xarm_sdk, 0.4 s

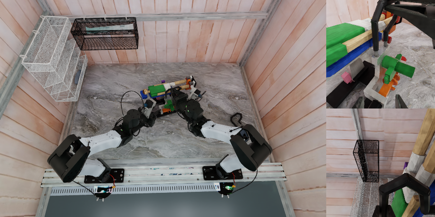R 368 -59 235, 90 44 0, 0 -1 -100, 8. L 302 28 160, 70 -66 -27, -68 -73 0, 35. Camera -148 -5 966, 49 0 -87, -2 -100 -1
right.set_servo_cartesian([367.9, -59.1, 234.6, -90.0, -0.6, -63.7])
right.set_gripper_position(77)
left.set_servo_cartesian([302.4, 27.9, 160.1, 179.8, -74.5, -43.0])
left.set_gripper_position(325)

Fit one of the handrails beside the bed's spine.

right.set_servo_cartesian([366.9, -58.7, 214.6, -91.1, -0.3, -63.2])
right.set_gripper_position(0)
left.set_servo_cartesian([302.4, 27.8, 160.1, 179.9, -74.5, -43.0])
left.set_gripper_position(314)
